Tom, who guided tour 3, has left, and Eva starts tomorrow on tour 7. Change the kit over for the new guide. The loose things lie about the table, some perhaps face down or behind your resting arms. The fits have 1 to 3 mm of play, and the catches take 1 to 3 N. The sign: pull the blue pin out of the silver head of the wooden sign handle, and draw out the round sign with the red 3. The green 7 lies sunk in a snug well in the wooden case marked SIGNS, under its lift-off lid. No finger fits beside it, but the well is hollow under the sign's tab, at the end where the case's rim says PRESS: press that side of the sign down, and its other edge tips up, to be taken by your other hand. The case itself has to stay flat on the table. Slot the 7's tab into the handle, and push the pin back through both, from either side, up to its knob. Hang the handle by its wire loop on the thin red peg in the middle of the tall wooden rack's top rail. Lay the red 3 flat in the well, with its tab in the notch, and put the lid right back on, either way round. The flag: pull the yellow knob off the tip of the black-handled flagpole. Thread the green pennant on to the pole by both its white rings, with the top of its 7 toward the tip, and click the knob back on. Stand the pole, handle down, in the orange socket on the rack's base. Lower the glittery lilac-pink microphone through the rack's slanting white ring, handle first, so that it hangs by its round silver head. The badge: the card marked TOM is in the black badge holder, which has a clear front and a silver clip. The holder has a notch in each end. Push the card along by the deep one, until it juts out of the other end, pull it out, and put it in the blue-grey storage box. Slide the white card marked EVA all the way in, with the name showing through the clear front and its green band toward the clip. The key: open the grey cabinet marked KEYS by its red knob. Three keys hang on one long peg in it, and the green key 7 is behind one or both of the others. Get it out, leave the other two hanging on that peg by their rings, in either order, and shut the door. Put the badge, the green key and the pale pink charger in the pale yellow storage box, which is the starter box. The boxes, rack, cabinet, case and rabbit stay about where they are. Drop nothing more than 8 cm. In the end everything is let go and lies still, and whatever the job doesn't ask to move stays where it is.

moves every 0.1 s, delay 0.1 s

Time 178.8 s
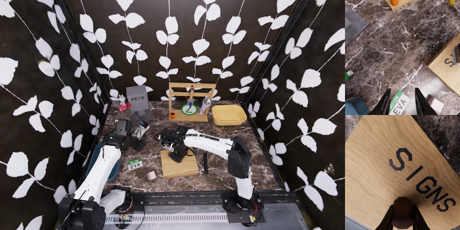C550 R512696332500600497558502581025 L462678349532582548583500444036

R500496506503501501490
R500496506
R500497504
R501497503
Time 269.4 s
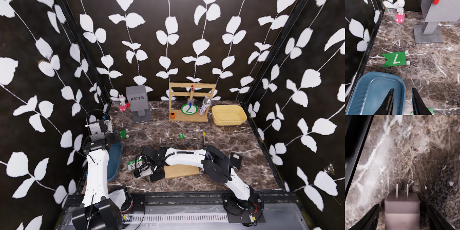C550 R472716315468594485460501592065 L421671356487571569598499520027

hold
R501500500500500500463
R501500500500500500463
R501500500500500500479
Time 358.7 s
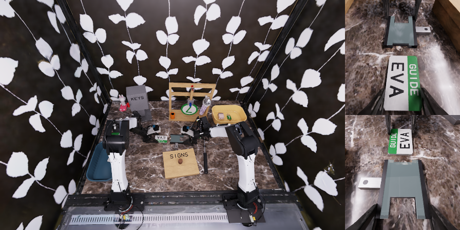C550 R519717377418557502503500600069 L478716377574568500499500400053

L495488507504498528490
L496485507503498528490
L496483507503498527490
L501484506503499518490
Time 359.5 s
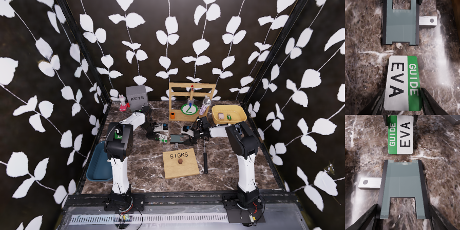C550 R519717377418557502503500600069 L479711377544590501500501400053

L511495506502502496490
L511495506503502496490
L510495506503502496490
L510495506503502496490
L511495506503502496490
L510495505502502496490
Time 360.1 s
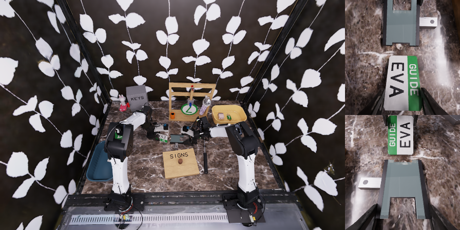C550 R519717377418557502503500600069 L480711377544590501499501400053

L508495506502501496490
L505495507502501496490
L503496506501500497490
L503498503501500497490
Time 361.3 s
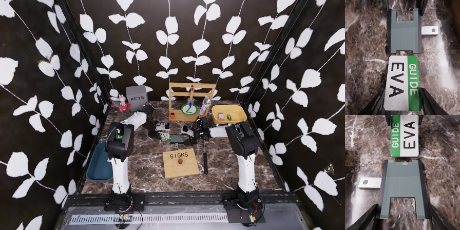C550 R519717377418557502503500600069 L483709379547588503498504400053

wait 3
L501503499
L502505499
L504505499
L505504500
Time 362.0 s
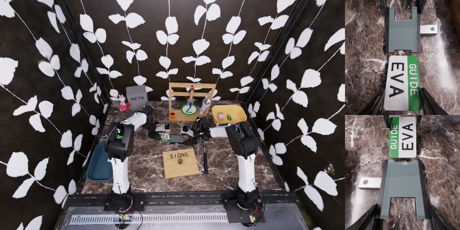C550 R519717377418557502503500600069 L483710378547588502498503400053

L507501500
L508498500
L506499500499500498490
L504499501499500495490
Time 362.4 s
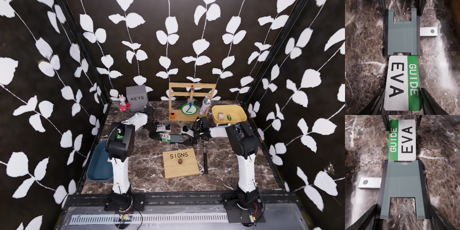C550 R519717377418557502503500600069 L484711378548588502498503400053

L503501502499500491490
L504502501499500487490
L506502500499500484490
L508502500499501483490
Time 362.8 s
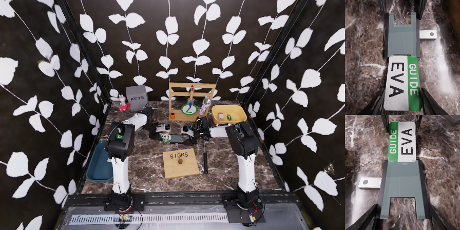C550 R519717377418557502503500600069 L485712378555584501499502400053

L510500501499502482490
L511499500500503481490
L512499500500503481490
L513498500500503481490
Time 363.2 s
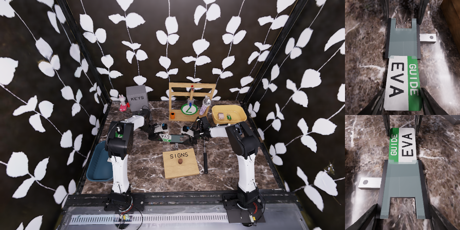C550 R519717377418557502503500600069 L485714378566575501500500400053

L512500501500502483490
L512501501500502485490
L510501501501502490490
L507500501501501494490
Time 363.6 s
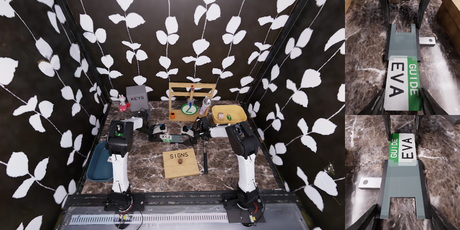C550 R519717377418557503503500600069 L486716378575567500499500400053

L504499501501501497490
L503498501
L503498501
L503498501
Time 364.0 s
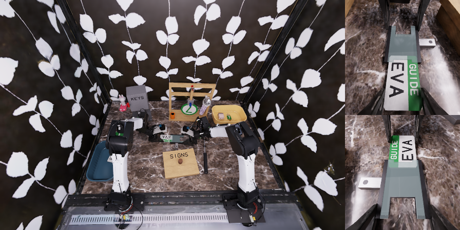C550 R519717377418557503503500600069 L487716378576566500499500400053

L503498501
L503498501
L503498501
L502498501
L502498501
L502498501
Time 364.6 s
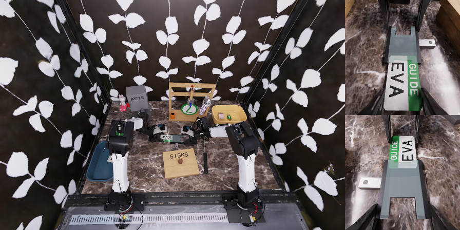C550 R519717377418557503503500600069 L487716378576565499499500400053

L502498501
L501498501
L501498501
L501498501
L501498501
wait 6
R499501500 L505500500500500497490
L509502500500500494490
L514502500500501493490
L517502499499501493490
R498501500 L518502499500500495490
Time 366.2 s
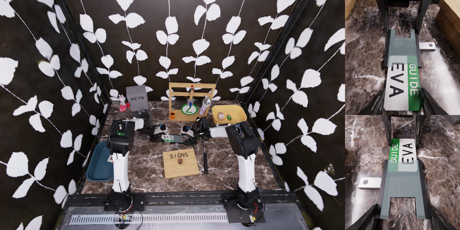C550 R519717377418557502503500600069 L490717378579562498497500400053

R498501500 L517501500500499496490
R498501500 L517501499500499497490
R498501500 L516501499500499497490
R497501501 L511502499
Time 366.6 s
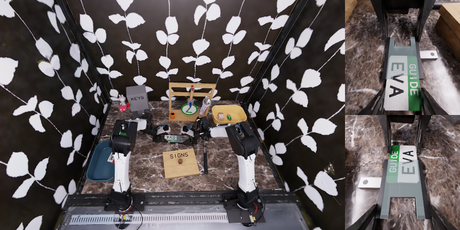C550 R519717377418557502503500600069 L495717378580560498497500400053

R497501501 L506502499
R497501501 L502502499
R497501501
R497501501
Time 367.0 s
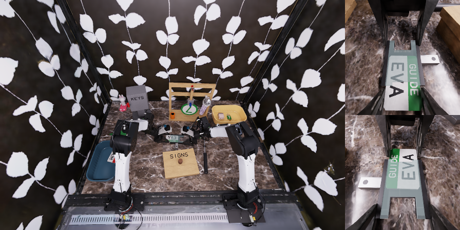C550 R519717377418557502503500600069 L497717378580560498497500400053

R497501501
R497501501
R497501501
R497501501
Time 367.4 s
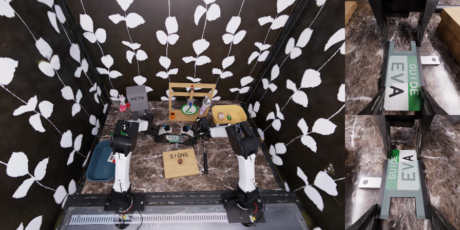C550 R519717377418557502503500600069 L497717378581558498497500400053

R497501501
R497501500
R497501501
R497501501 L499500500500500501517
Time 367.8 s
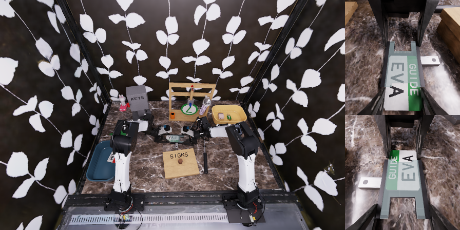C550 R519717377418557502503500600069 L497717378581558498498500400053

R497501501 L499500500500500501517
R497501501 L499500500500500501513
R497501501 L498501499
R497501501 L498502499
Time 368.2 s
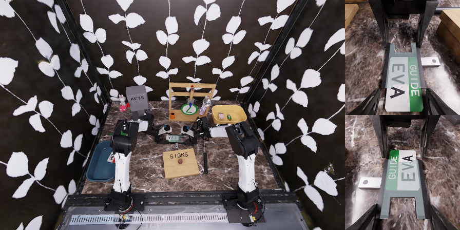C550 R519717377418557502503500600069 L497717378582557498497501400069

R497501501 L498501499
R497501501 L498501500
R497501501 L498501500
R497501501 L498501500
R497501501 L498501500
R497501501
R497501501
R497501501
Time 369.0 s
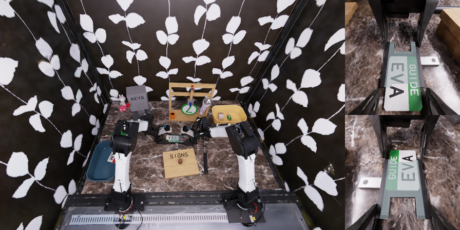C550 R519717377418557502503500600069 L497717378581558498498500400069

R497501501
R497501501
R498501501 L494499502
R499501501 L487500502500500498500
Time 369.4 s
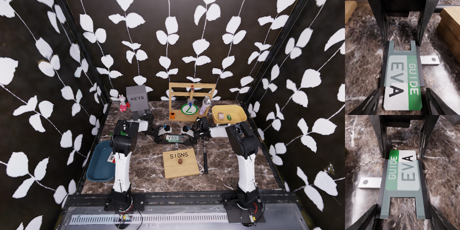C550 R519717377418557502503500600069 L497717378581559498497500400069

L483500501500501497500
R500501500 L479500502500501496500
L479500501499502495500
L481501499498503494500
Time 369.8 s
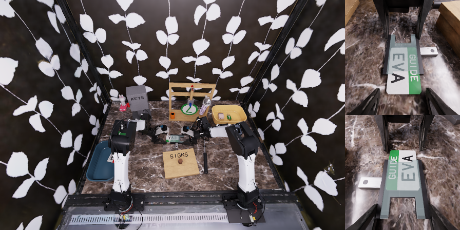C550 R519717377418557502503500600069 L490717379581559500498503400069

L489503497497502494500
L496506496496501495500
L502506494495501495500
L503506495495501496500
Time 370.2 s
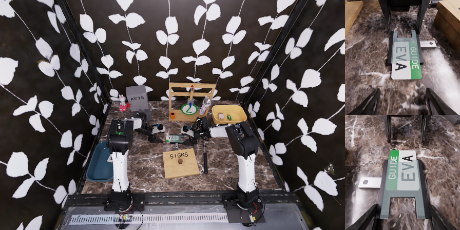C550 R519717377418557502503500600069 L487716380582557499497504400069

L503506495495501496500
L503506496496500496500
L503504497497500497500
L502502499498500498500
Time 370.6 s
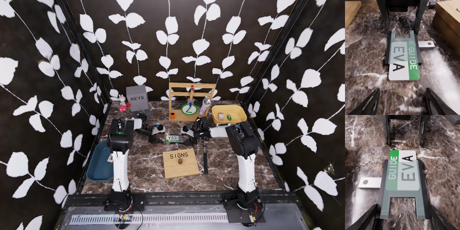C550 R519717377418557502503500600069 L487717379583555497496501400069

hold
hold
hold
hold
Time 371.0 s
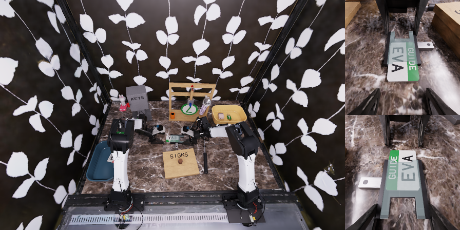C550 R519717377418557502503500600069 L488718378584554496496500400069

hold
L500499500500500500460
L499500500500500500460
L499500500500500500460
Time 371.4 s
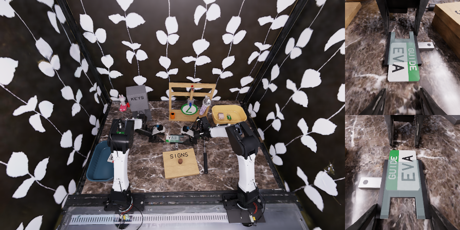C550 R519717377418557502503500600069 L488717379584554497496500400030

L500500500500500500470
L500500500500500500479
hold
hold
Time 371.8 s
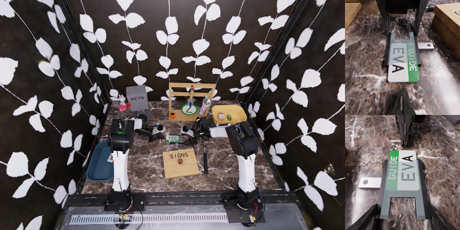C550 R519717377418557502503500600069 L488717379584554497496500400000

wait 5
R499501500
L502501499
R498501500 L505501499
R498500500 L509501499
R497500500 L511501500
R497501499 L514501499
R496500499 L515501499500499501500
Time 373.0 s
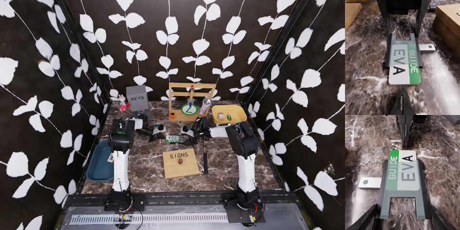C550 R519717377418557502503500600069 L490717379584554496496500400000

R496500499 L515501499
R495501499 L514501500
R495501499 L516500499
R495501499 L516500498
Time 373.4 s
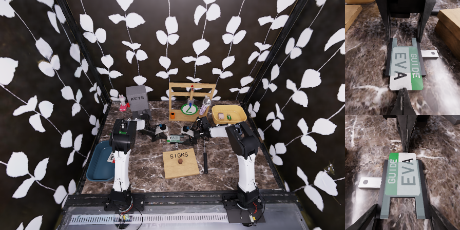C550 R519717377418557502503500600069 L494717379585553497497499400000

R495501499 L516500497
R495500499 L515500498
R495501499 L514500498
R495501499 L514500497502499502500
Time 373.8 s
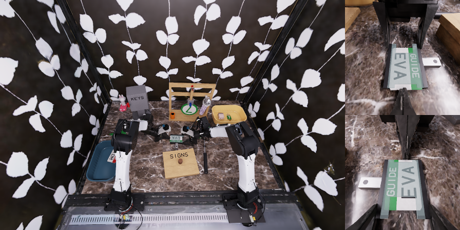C550 R519717377418557502503500600069 L499717379585552496496498400000

R495501499 L510500497502499502500
R495501499 L508500497503500503500
R495501499 L508501497503501503500
R495500499 L508501496503501503500
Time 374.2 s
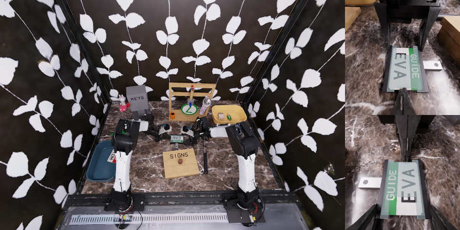C550 R519717377418557502503500600069 L499717379585552497498497400000

R495501499 L508500496503501503500
R495501499 L508501496504502503500
R495500499 L508501496504502503500
R495500499 L508500496504502503500
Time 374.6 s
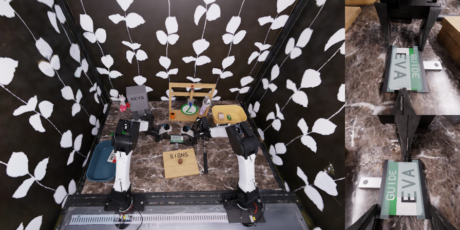C550 R519717377418557502503500600069 L499717379585552497499496400000

R495501499 L507500497504502503500
R495501499 L508501496504502503500
R496500499 L501500497504502503500
R497501500 L494500497504502503500
R499501500 L487500497504502503500
R500500500 L481499498503501503500
L484499498502501503500
L487499500502500503500
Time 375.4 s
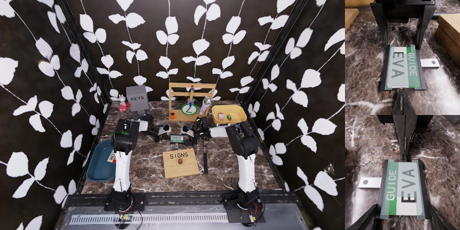C550 R519717377418557502503500600069 L497717378586551496496498400000

L492499501502500503500
L496499501503500503500
L496499502502500503500
L496499502502499503500
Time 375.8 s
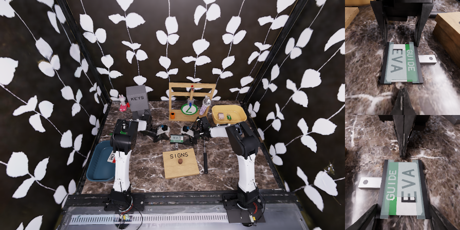C550 R519717377418557502503500600069 L496717378586552496496498400000

L496499502502499503500
L496499502502499503500
L497499502502499503500
L497499501
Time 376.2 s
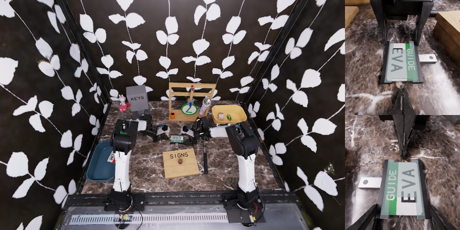C550 R519717377418557502503500600069 L495717378584554496496499400000

hold
hold
hold
L502499499
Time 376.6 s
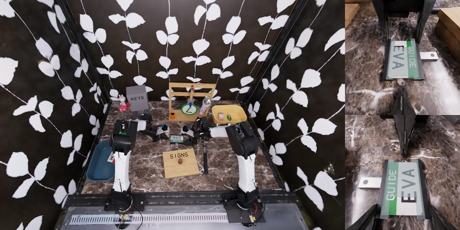C550 R520717377418557502503500600069 L494717378583555497497500400000

L502499499
L502499499
L502499500
L502499500
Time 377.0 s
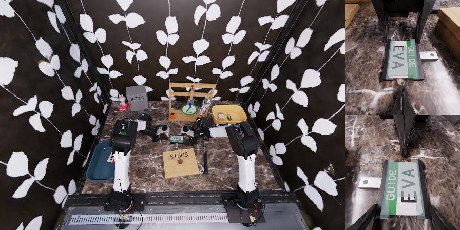C550 R520717377418557502503500600069 L494717378583555498497500400000

hold
hold
L502499500
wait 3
R500490500
R500480500
R502463497498500499490
R502446496497500499490
R499447502501500502490
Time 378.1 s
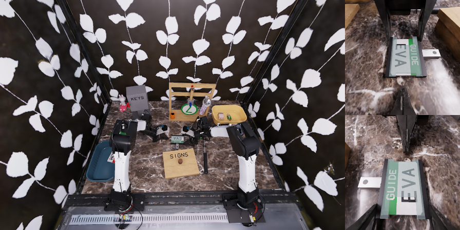C550 R522715374422563499504507600069 L494717378584555497497500400000

R493451510507499506490
R490458515510499509490
R488461517510498509490
R488461518511498510490
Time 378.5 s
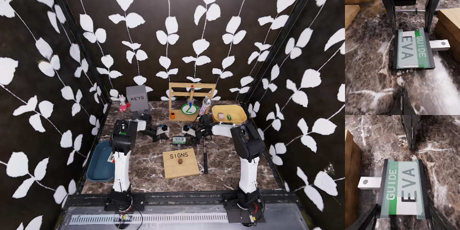C550 R524713372425566497505511599069 L495717378584554497497500400000

R487460518512498510490
R487461519512498511490
R487461519512498511490
R487462517512498511490
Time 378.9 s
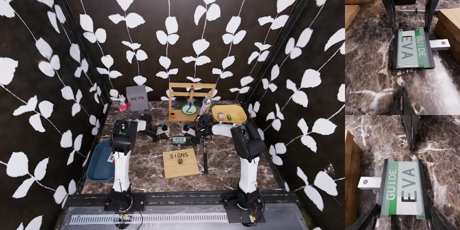C550 R523711373424565498505509599069 L495717378584554497497500400000

R488468513510498510490
R492479507506498507490
R496492503502499504490
hold
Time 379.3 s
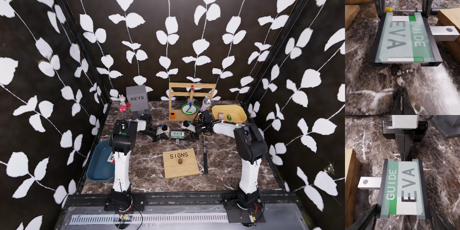C550 R520702377419558502502500600069 L495717378584554497497500400000

R500504498
R501505498
R501505498
R501505498
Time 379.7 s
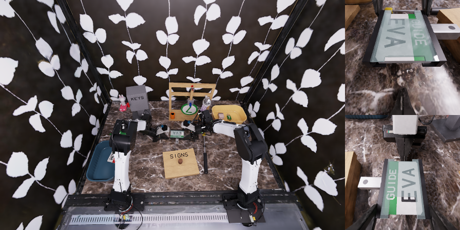C550 R520701377418557502502499600069 L495717378584554497497500400000

R501505498
R502505499
R502505499
R501505498
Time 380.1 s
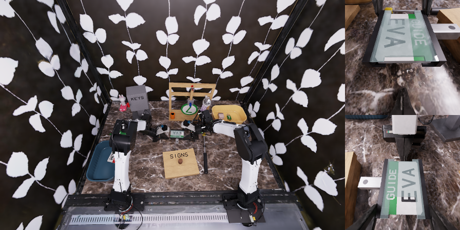C550 R520702377418557502502500600069 L495717378584554498497500400000

R501505498
R501505498
R502504499
R501504499
R501503500
R500503500
R500502500
R526490498496510496490 L486479496498497501500
R551478496493519492490 L473457491497494502500
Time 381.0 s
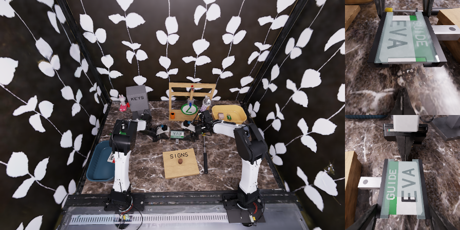C550 R520703376419558502503502600069 L494717378584554497497500400000

R574469492489528488490 L460447482487474508500
R584458494489532486490 L453443473479455513500
R584464496487534485490 L445456465480444521500
R584477494483535484490 L438468472485439527500
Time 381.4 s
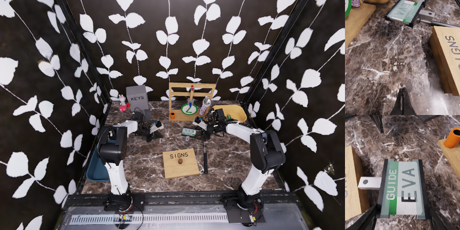C550 R545691376429567520534508594069 L482699369577562515529486405000

R586487503483537484490 L434473472489440529500
R588486514486539485490 L432474467490441528500
R587479528492540486490 L441470458491449523500
R586476535495539486490 L450468451492457519500
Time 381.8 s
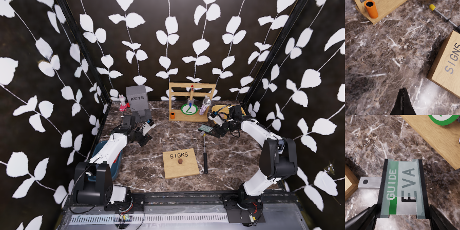C550 R572689381450580532569514571069 L466684359545578544575495434000

R583481540496539488490 L473480463495477512500
R582490543495539489490 L492490479498495506500
R579501546493539490490 L497498494500501503500
R576505548493539491490 L498501499501502503500
